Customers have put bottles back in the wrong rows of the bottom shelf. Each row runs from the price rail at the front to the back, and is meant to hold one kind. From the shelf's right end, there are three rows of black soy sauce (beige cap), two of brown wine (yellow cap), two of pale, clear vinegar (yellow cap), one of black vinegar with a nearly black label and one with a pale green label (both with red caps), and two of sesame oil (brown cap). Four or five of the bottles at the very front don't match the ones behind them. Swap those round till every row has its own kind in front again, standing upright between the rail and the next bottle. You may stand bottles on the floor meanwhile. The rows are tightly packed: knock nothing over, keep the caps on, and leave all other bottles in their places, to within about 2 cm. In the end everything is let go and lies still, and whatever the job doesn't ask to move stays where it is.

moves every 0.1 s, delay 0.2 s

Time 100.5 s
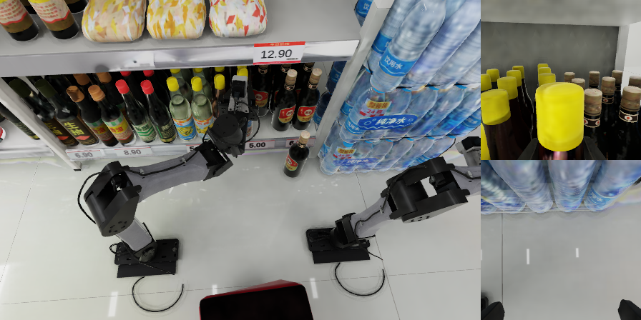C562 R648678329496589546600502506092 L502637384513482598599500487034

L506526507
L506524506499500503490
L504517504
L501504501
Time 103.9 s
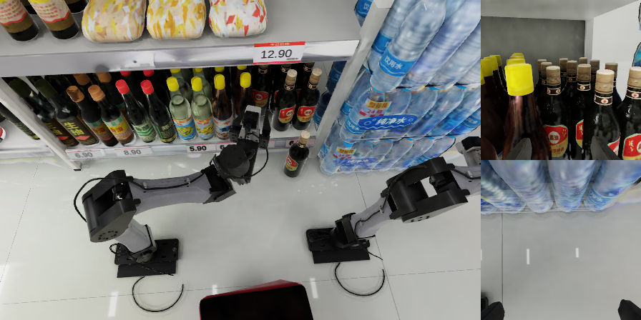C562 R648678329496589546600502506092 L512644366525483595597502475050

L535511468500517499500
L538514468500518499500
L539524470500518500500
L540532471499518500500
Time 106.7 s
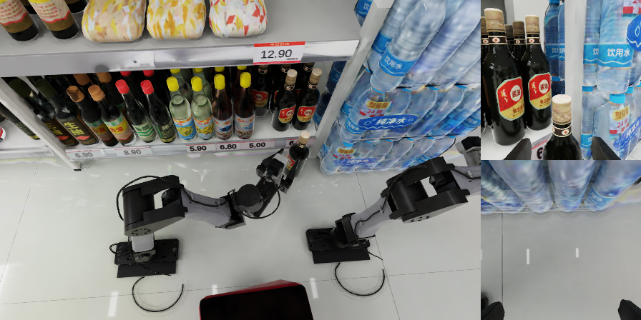C562 R648678329496589546600502506092 L536668345558483579581501441050

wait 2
L504504506
L508507511
L515511520
L521510528
L522504535
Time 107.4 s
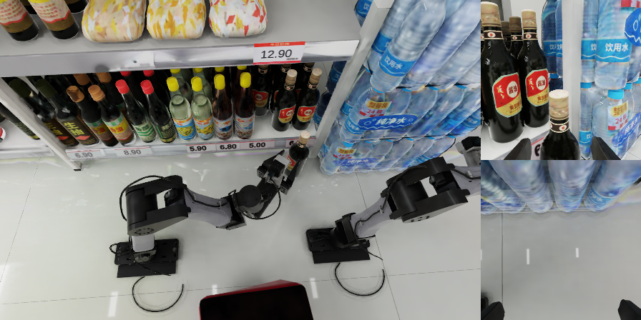C562 R648678329496589546600502506092 L538671345560485579580502440050

L521501533501499497500
L515497524501500497500
L513496520
L512496519
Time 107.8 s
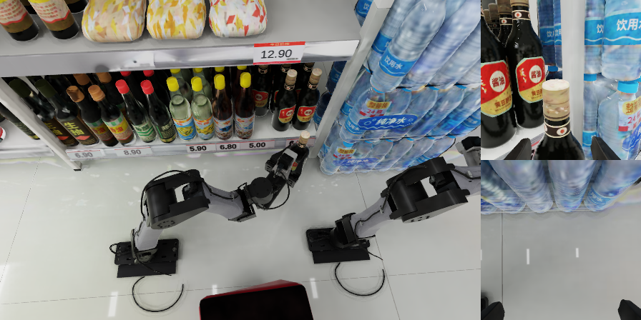C562 R648678329496589546600502506092 L544677354559485579580503440050

L512497521
L509498519
L507499517
L507499516
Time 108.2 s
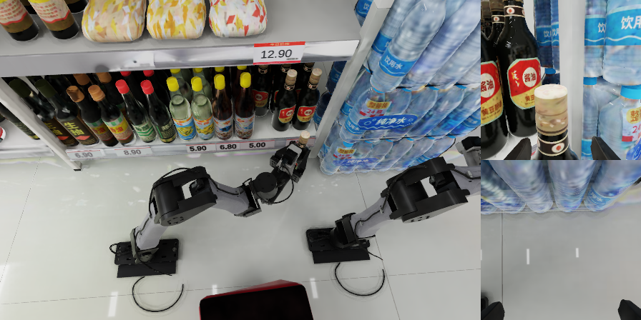C562 R648678329496589546600502506092 L548677357560484578580501439050

L507499516
L507500517
L506500517
L505501515
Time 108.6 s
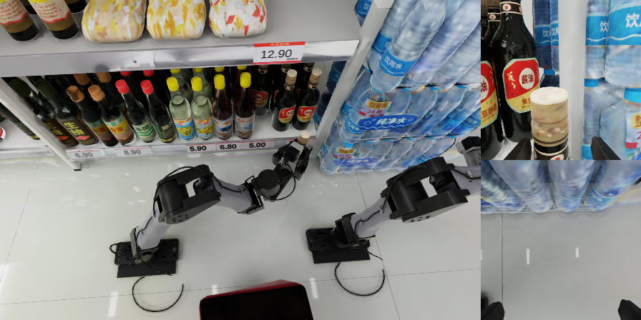C562 R648678329496589546600502506092 L550678360560483578579501439050

L504501513
L502500511
L502500510
L501500510
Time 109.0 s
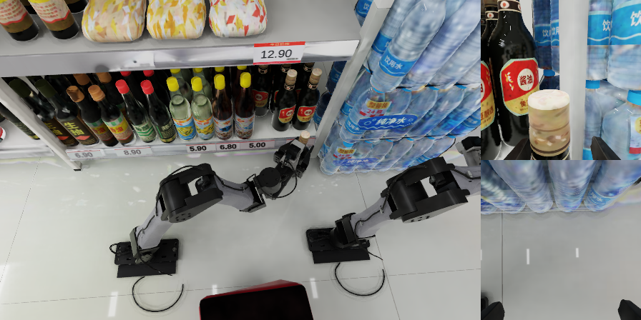C562 R648678329496589546600502506092 L551678361560483578579501439050

L501500510
L501500509
L501501506
L501502502
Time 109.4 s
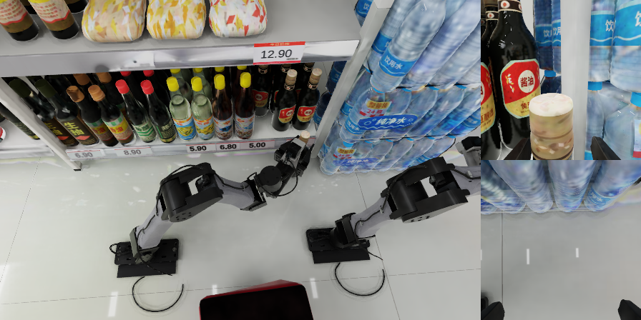C562 R648678329496589546600502506092 L551678363559483579580501440050

hold
hold
hold
hold
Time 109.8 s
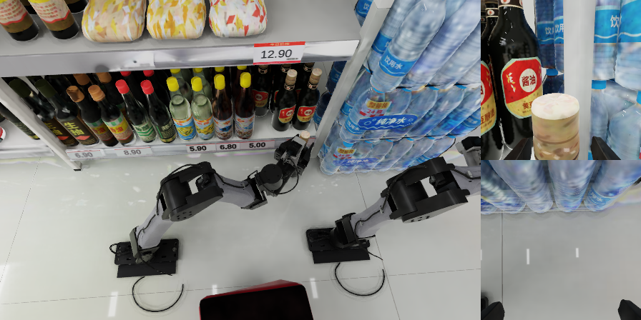C562 R648678329496589546600502506092 L551678364559484579580501440050

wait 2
L499499500500500499460
L498499501500500499460
L499499500500500500469
L499499500500500500471
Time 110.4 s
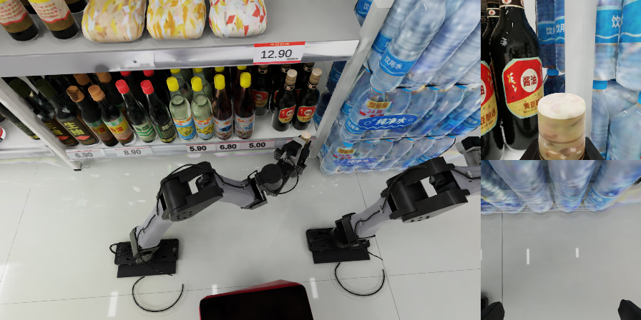C562 R648678329496589546600502506092 L551678364559484579580501441031

L499499500500500500471
L499499500500500500471
L499489500
L499479499
L499463500
L498447500
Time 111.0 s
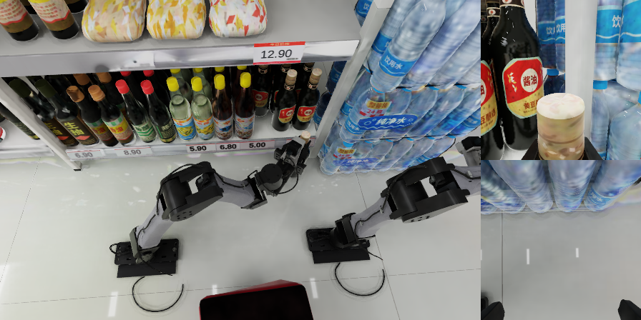C562 R648678329496589546600502506092 L551678364559484579580501440030

L497448499
L495449498503500495490
L494448498505500492490
L493448498505499491490
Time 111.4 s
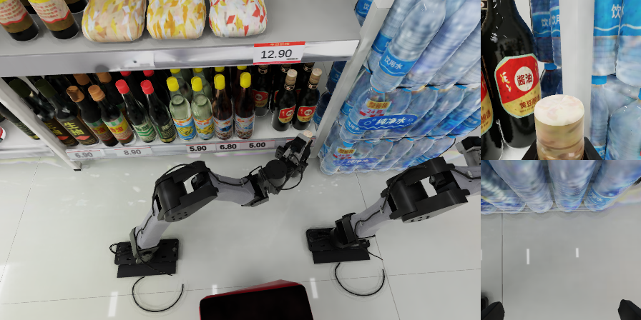C562 R648678329496589546600502506092 L553678365560492579580504440029

L493448497505499491490
L493448498505499491490
L492448498506499490490
L493449498506499489490
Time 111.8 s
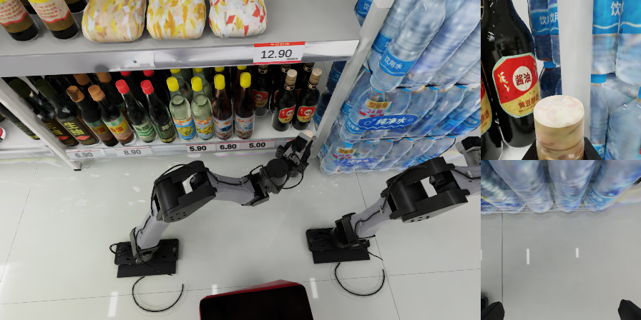C562 R648678329496589546600502506092 L553678365561494579580505440029

L494450498507499488490
L494451498507499486490
L495452498507500485490
L495454498506500485490
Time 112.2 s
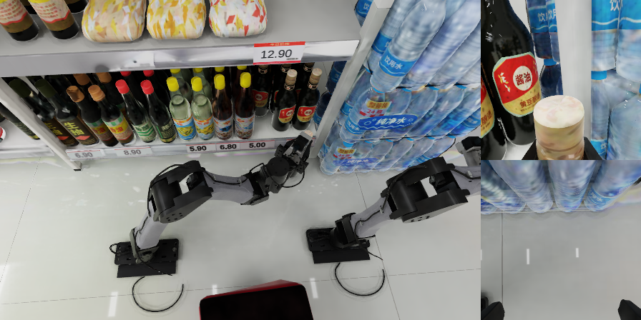C562 R648678329496589546600502506092 L552678365561497580579509440029

L496459498505500485490
L498467499505500487490
L498476499504500489490
L498485499503500491490
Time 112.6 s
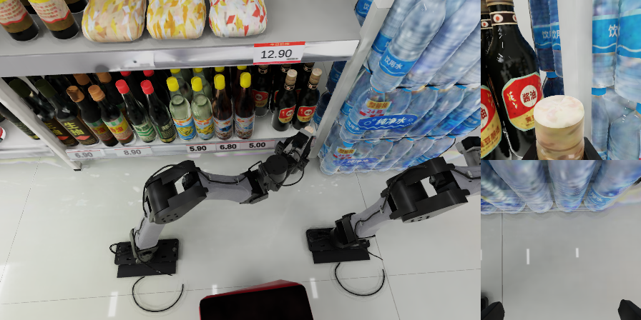C562 R648678329496589546600502506092 L552671364560493579580507440029

L498491499502500494490
L499495499501500496490
L499498500
hold
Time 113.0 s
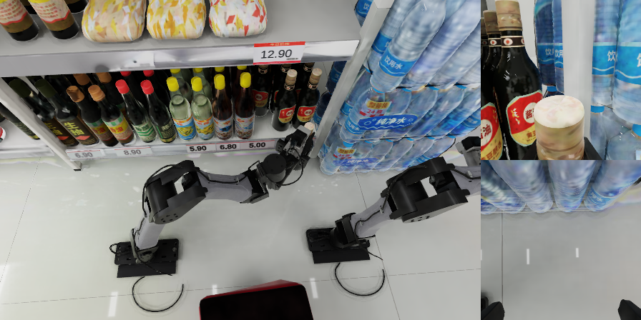C562 R648678329496589546600502506092 L551667364560487579580503440029

hold
L497490499500498498490
L494482498500497498490
L488464497500493498490
L482447495501490498490
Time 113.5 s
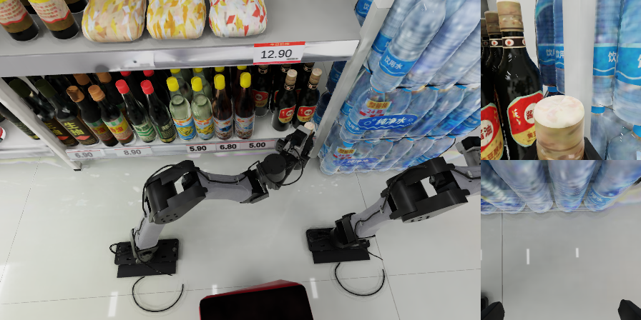C562 R648678329496589546600502506092 L551666365559487580581503441029

L478429493501487497490
L477420490502486497490
L470424491501484499490
L463437494499483502490
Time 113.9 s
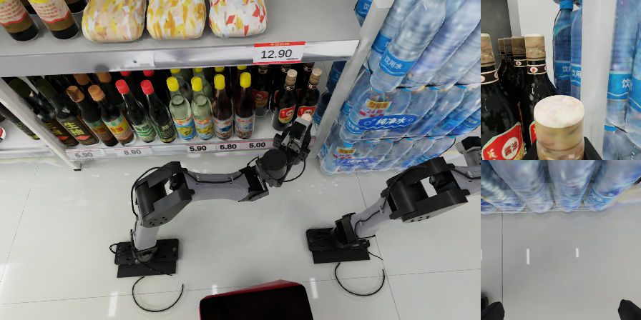C562 R648678329496589546600502506092 L546653364550485585586501450029

L458470500497482506490
L458498505496483510490
L464519508495485513490
L474534519495487515490
